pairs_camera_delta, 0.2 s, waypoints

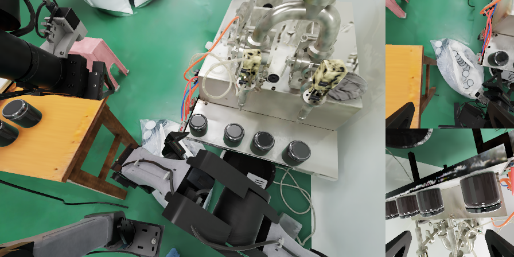R 9 55 554, 66 -40 64, -65 -73 21, 92. L -219 -88 382, 13 3 99, 99 9 -13, 92. Camera 582, -8 -49 -87

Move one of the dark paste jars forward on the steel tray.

R: position x=-17 y=+0 z=+23 rotation rx=-2.4 ry=+4.5 rz=-10.2
